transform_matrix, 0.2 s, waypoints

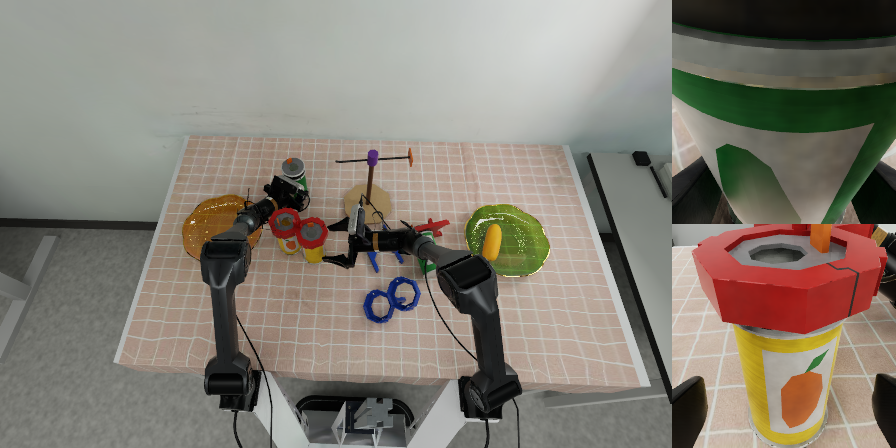R 376 87 84, 10 94 -34, 99 -11 0, 92. L 597 208 29, 75 -46 -47, -53 -85 0, 67. Camera -91 41 1034, 49 3 -87, 3 -100 -1
right matrix: 0.033 0.994 0.100 0.376 0.338 -0.105 0.935 0.087 0.940 0.003 -0.340 0.084; gripper: 0.092
left matrix: 0.405 -0.525 0.749 0.597 -0.245 -0.851 -0.464 0.208 0.881 0.004 -0.473 0.029; gripper: 0.067

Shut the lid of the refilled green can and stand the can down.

right matrix: 0.033 0.995 0.099 0.376 0.338 -0.104 0.935 0.087 0.940 0.003 -0.340 0.084
left matrix: 0.404 -0.525 0.749 0.597 -0.246 -0.851 -0.464 0.208 0.881 0.004 -0.473 0.029; gripper: 0.088
